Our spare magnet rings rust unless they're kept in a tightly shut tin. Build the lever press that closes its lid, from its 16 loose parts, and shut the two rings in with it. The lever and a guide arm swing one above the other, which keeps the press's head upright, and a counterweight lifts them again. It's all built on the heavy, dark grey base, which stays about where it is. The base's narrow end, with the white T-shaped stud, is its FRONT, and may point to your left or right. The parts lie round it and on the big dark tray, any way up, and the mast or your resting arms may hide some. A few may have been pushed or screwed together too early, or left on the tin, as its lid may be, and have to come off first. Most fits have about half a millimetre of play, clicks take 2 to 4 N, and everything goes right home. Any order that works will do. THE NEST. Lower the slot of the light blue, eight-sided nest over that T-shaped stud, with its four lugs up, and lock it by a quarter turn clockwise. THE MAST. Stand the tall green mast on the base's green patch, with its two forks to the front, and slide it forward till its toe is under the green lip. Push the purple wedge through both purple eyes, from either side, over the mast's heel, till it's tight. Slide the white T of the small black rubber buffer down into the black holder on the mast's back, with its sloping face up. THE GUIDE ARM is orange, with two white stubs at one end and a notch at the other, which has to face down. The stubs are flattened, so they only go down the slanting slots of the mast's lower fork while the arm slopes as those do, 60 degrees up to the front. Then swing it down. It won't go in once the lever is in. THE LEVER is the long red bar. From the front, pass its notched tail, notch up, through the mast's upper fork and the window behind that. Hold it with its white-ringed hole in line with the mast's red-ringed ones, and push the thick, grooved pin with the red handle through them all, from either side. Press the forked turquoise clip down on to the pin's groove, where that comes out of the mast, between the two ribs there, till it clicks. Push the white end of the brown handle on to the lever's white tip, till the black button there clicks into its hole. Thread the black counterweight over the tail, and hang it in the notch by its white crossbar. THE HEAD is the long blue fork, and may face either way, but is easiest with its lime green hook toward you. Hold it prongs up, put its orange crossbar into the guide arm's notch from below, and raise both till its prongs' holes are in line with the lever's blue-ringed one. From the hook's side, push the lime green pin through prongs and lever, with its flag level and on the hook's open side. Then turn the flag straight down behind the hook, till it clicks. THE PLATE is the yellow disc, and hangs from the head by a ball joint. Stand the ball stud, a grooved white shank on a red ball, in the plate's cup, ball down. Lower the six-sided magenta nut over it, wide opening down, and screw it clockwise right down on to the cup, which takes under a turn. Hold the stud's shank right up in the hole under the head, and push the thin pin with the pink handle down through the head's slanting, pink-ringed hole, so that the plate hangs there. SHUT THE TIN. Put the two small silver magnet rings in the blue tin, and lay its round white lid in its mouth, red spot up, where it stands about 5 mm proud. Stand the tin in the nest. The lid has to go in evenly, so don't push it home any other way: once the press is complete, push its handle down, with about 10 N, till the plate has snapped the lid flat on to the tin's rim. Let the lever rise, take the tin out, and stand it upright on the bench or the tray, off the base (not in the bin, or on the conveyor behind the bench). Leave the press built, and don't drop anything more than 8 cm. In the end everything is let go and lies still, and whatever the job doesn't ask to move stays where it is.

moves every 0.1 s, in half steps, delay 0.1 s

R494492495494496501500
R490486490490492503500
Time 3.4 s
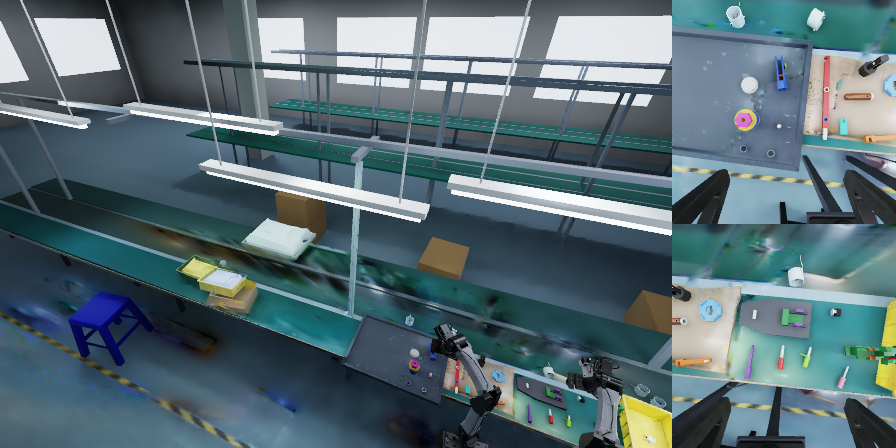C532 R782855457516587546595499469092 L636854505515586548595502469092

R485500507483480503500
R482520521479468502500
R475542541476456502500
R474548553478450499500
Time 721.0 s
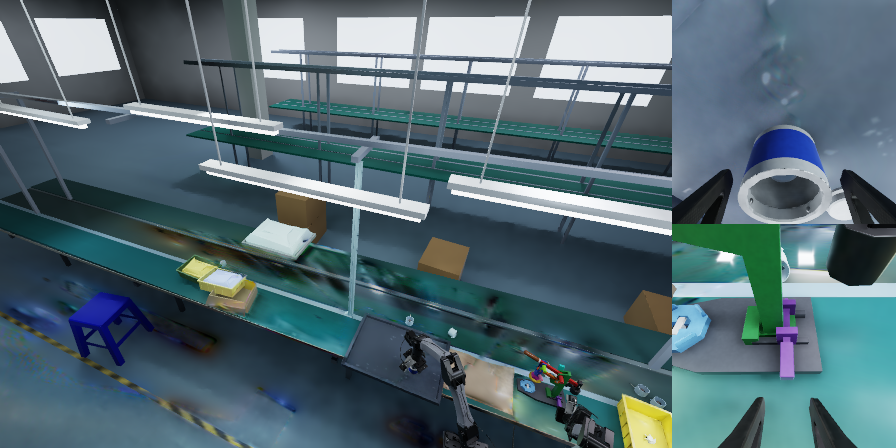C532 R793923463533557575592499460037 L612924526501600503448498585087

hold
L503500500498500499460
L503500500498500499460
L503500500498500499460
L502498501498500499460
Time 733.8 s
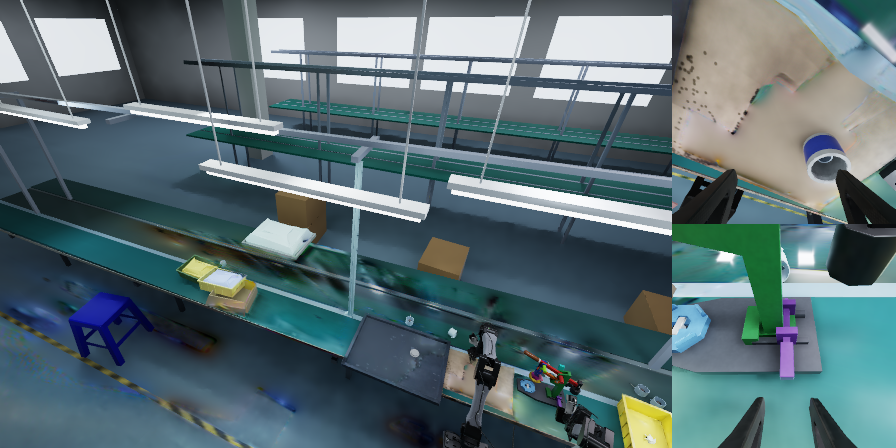C532 R793923463533557575592499460037 L700907525502600501599498511080

L426538523492524511500
L411542529490526513500
L426542523492520511500
L426542523493518510500
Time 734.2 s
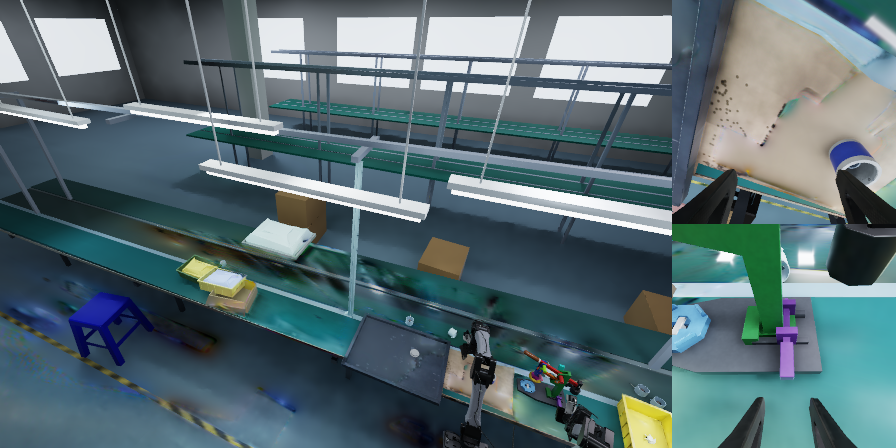C532 R793923463533557575592499460037 L690907529500600502600500501080

L426544523496518509500
L415546527497518508500
L429540525497512508500
L427528531504506505500
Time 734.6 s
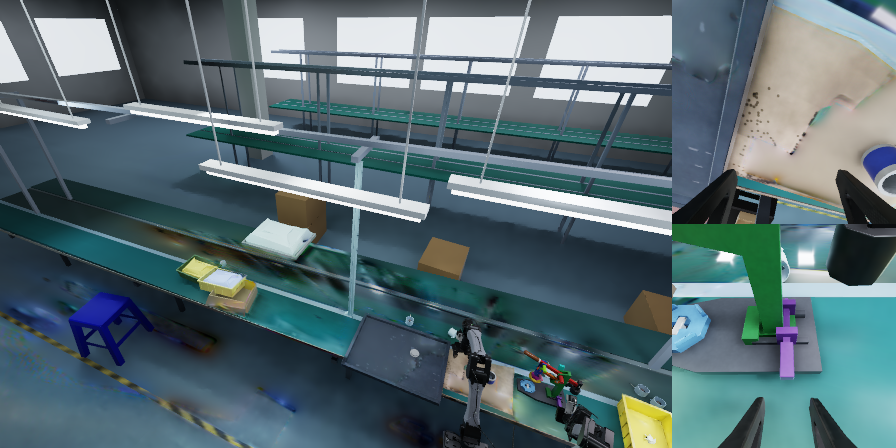C532 R793923463533557575592499460037 L679909532498600502600503494080

L427524531509504504500
L418522534510502503500
L431512529510500503500
L428496537516496502500
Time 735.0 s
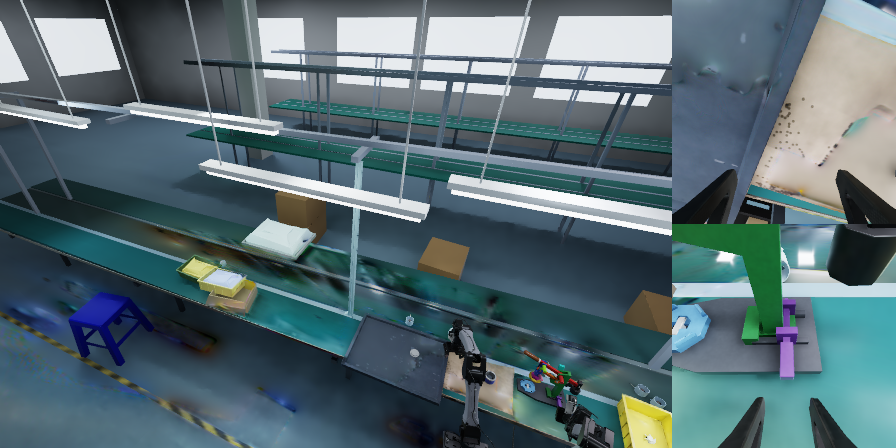C532 R793923463533557575592499460037 L668912535497600503600503494080

L428490537520494500500
L420490538523490499500
L433494530517490500500
L432494535518488499500
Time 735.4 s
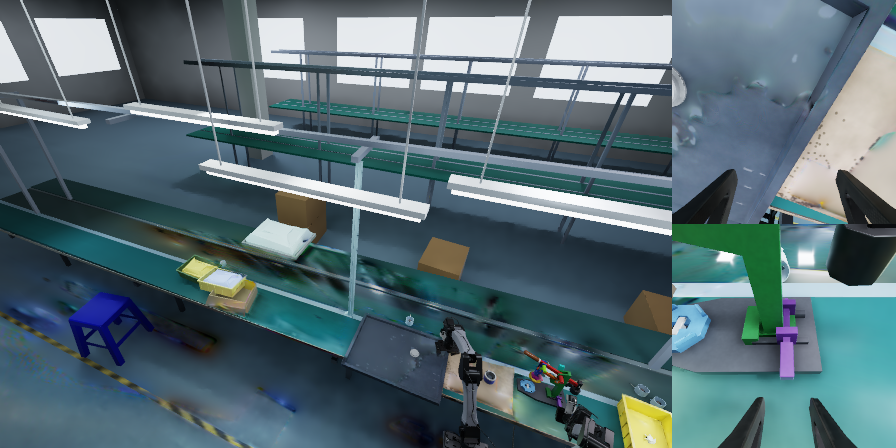C532 R793923463533557575592499460037 L656911539497599511600504499080

L434496536521488498500
L420496538522484497500
L432494532520486497500
L431496533521486498500
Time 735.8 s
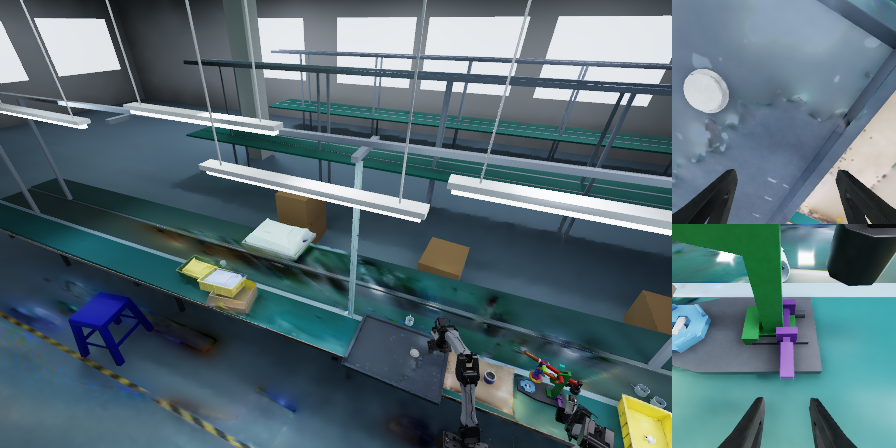C532 R793923463533557575592499460037 L645910542495598518600504507080

L433502533521486498500
L427504535522486497500
L423510537521484495500
L431514536521486495500
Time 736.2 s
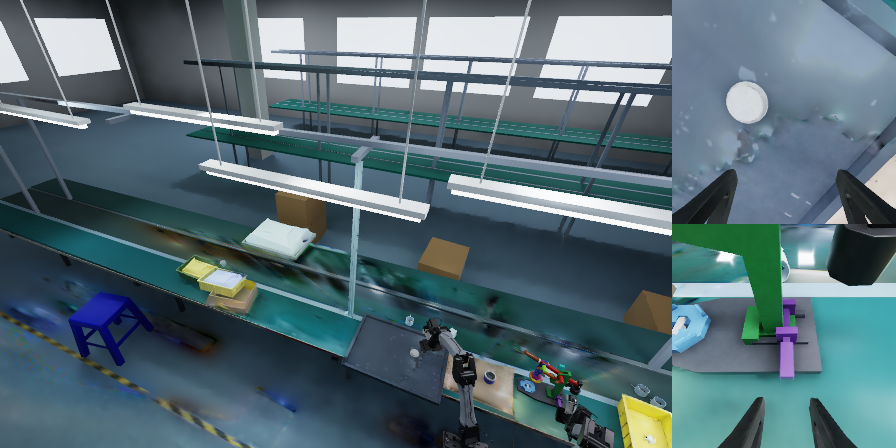C532 R793923463533557575592499460037 L633910545493597525599504516080

L452520532516490495500
L469530529512494494500
L479534529509496494500
L481538526506498495500
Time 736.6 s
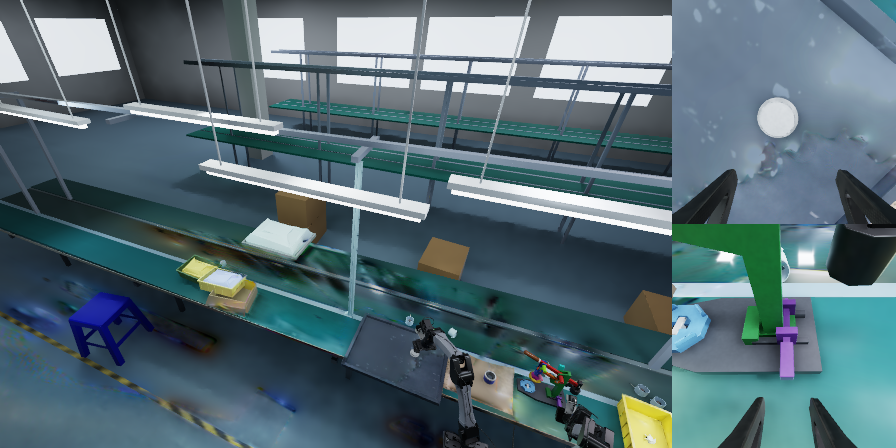C532 R793923463533557575592499460037 L625910547490595531597503522080

L483546523504498495500
L486552519502498494500
L488558516500498493500
L489564514498500493500
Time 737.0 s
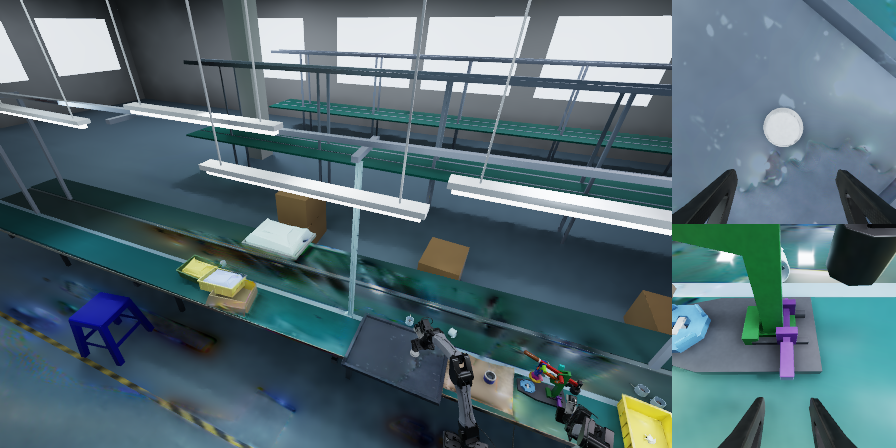C532 R793923463533557575592499460037 L623909549489593534597502524080

L489566514498500493500
L492566514498500493500
L494560511496500492500
L496554512498500493500
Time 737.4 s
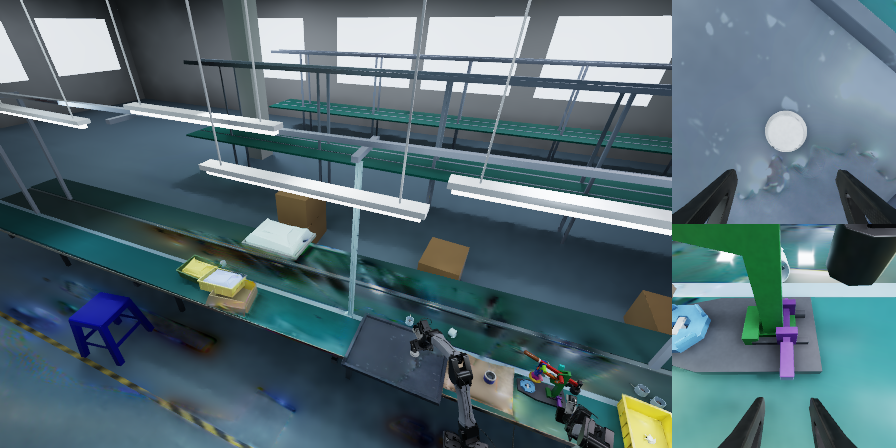C532 R793923463533557575592499460037 L622912550489593535597502524080

L496550512498500493500
L496548512498500493500
L497550510496500495500
L496550509496500495500
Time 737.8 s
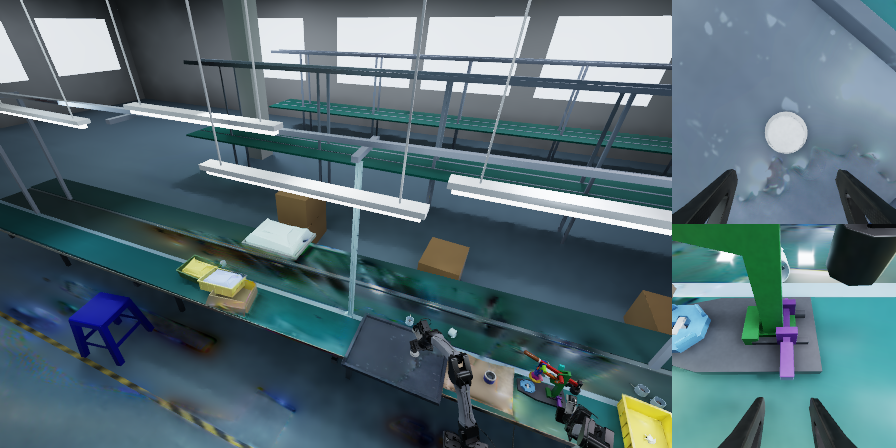C532 R793923463533557575592499460037 L621913550490593535597502524080

L497542508496500495500
L499524504
L500506503
L500498503
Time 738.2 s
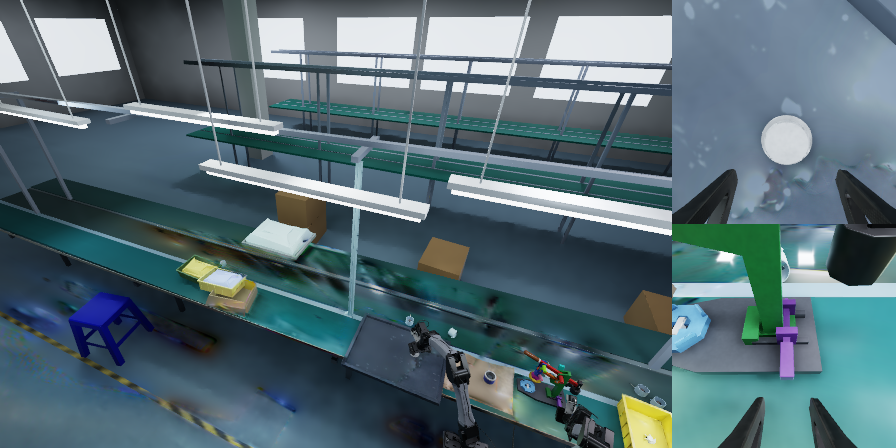C532 R793923463533557575592499460037 L621919551492594533597500524080

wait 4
L499504502
L499510504
L498514506
L498520509
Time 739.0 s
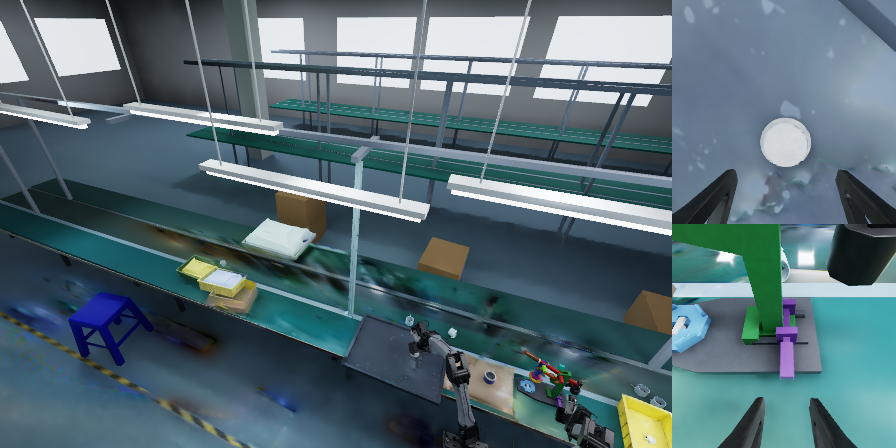C532 R793923463533557575592499460037 L621919551492594533597500524080

L498522509500500500500
L497520510
L497518510
L498520509
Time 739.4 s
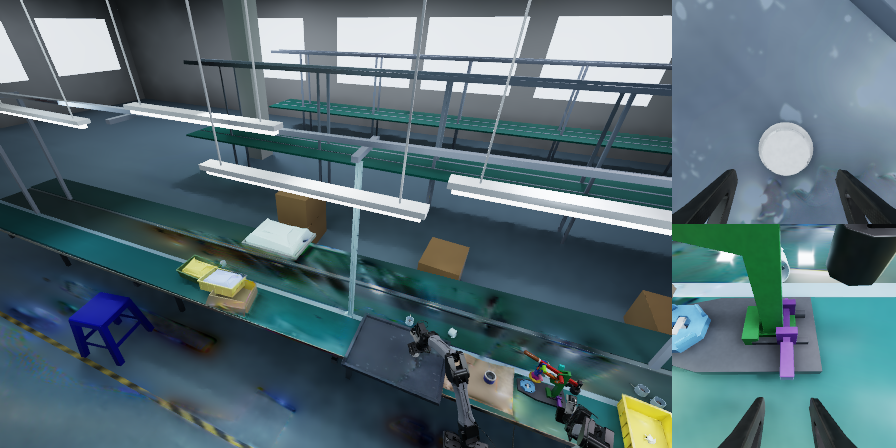C532 R793923463533557575592499460037 L621921552492594533597500524080

L498520509
L498522509503500500500
L497522508
L497524508
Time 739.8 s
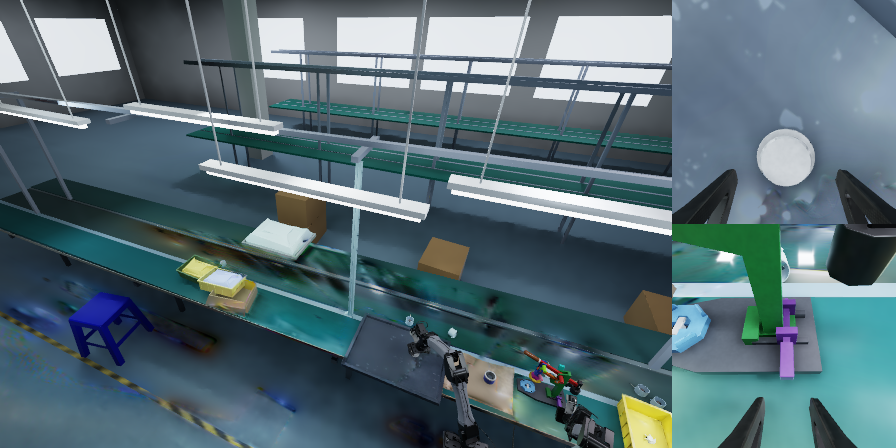C532 R793923463533557575592499460037 L621924553492594534597500524080

L497524508
L498526506
L499520502
L500516500
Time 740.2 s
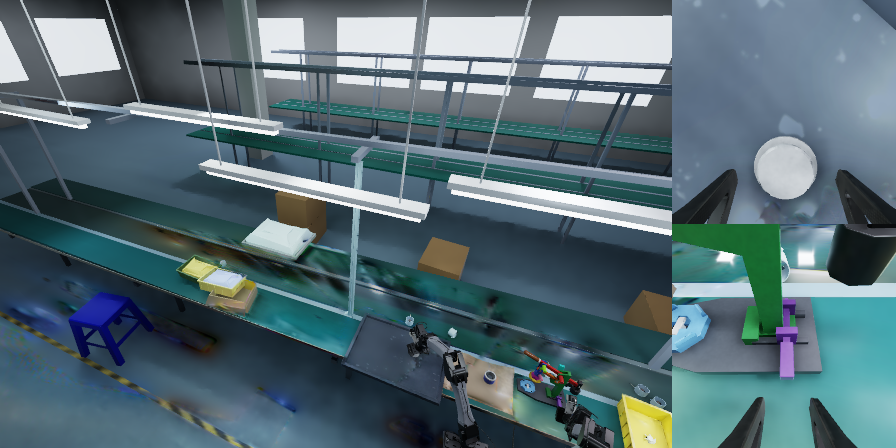C532 R793923463533557575592499460037 L620926554492593535597499524080

L500510500
L499510502
L500510500
L500510500
L498508499
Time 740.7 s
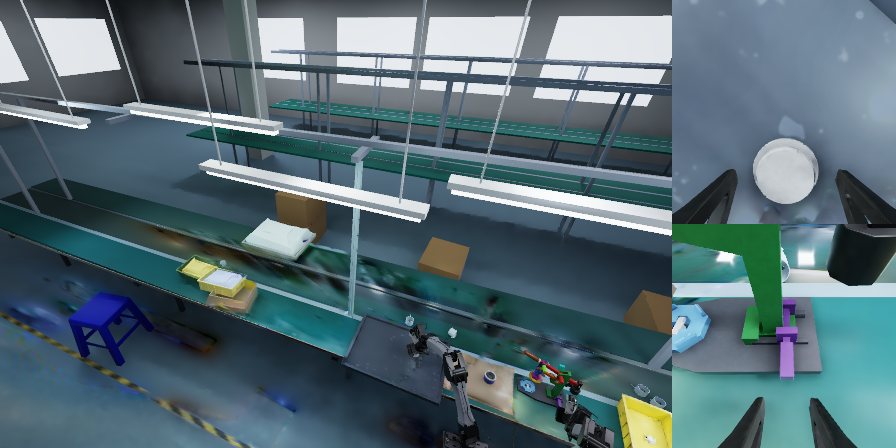C532 R793923463533557575592499460037 L620927554492593535597499524080

L498504499
hold
hold
hold
L500500500498500499460
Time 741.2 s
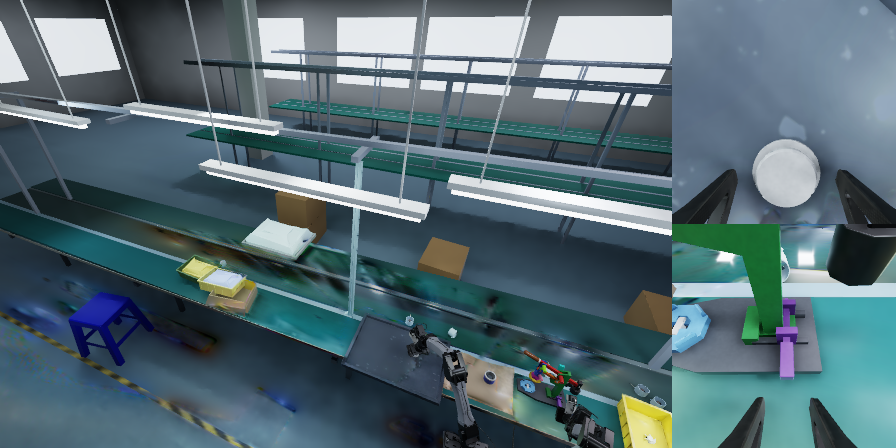C532 R793923463533557575592499460037 L620928554492594535597499524080

L500500500498500499460
L500500500498500499460
L500498500500500500460
L500498500500500500460
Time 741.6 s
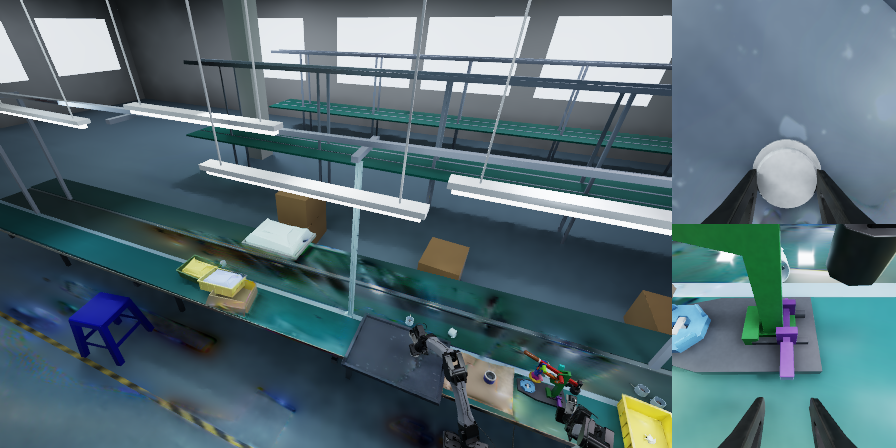C532 R793923463533557575592499460037 L620928554492594534597499524046

L500498500500500500460
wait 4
L501494498
L501490496498500499490
L501484496
L502476494
L509464492497500498490
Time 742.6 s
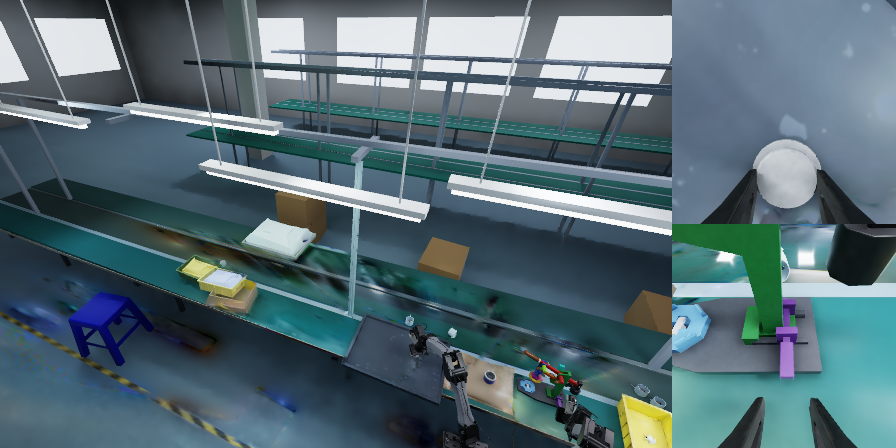C532 R793923463533557575592499460037 L620928554493594534597499524046

L514454491498500496490
L529436477497496490490
L545422463496492485490
R490500493498498503500 L560408452494490481490
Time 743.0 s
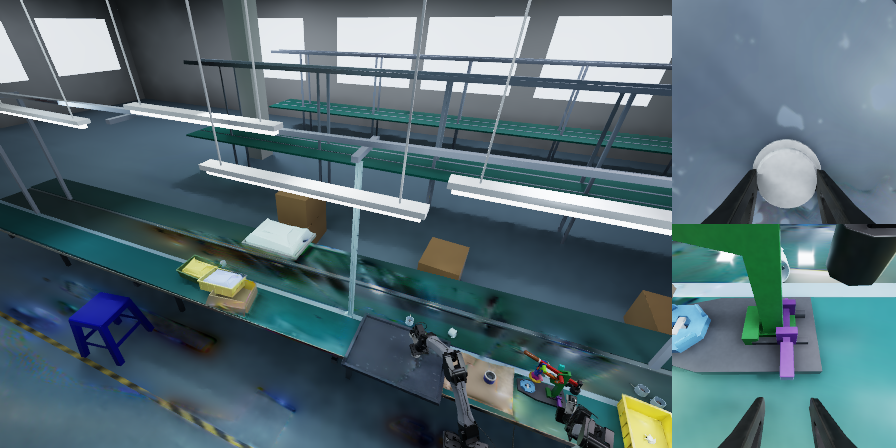C532 R793923463533557575592499460037 L622927552496595530597497524046

R483498485498498506500 L566394447498486479490
R475498477496496509500 L574392443498484476490
R475504479496496509500 L564418453499488482490
R459508478495492514500 L572442443491490478490
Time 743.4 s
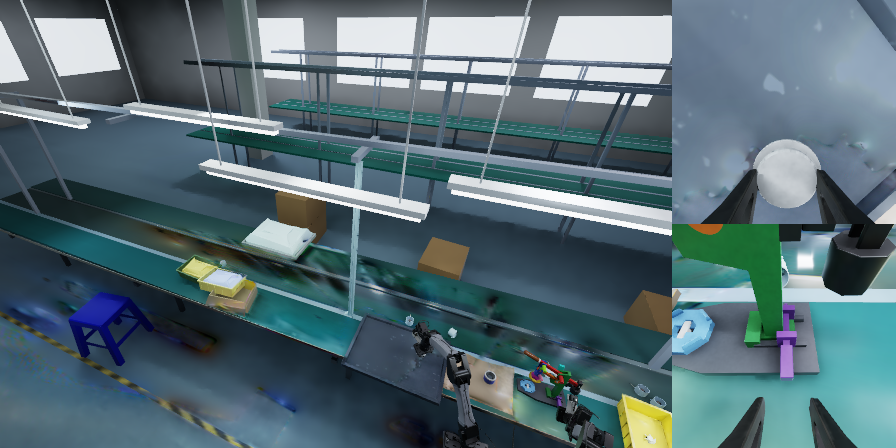C532 R793919462534555576591499460037 L627916546503596528595489530046

R445510477495488516500 L578458431486488475490
R432502477500484517500 L588458421483488473490
R443506483500486517500 L572454436488490479490
R430512488499480522540 L572448439491490478490
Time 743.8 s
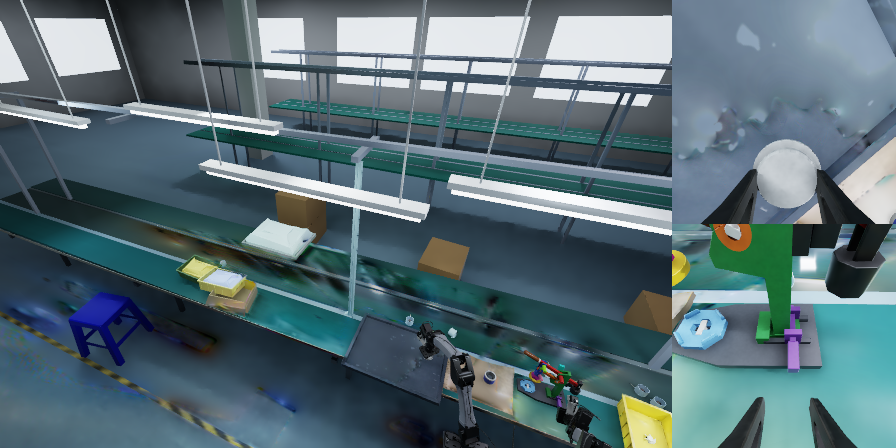C532 R789916460532554578592500462037 L636914539512597521592481535046

R413516493501476526540 L576454434488490476490
R399510495504472528527 L587458420483488473490
R419512495504478525507 L572462436487492478490
R422514497501478528500 L573462432485490477490
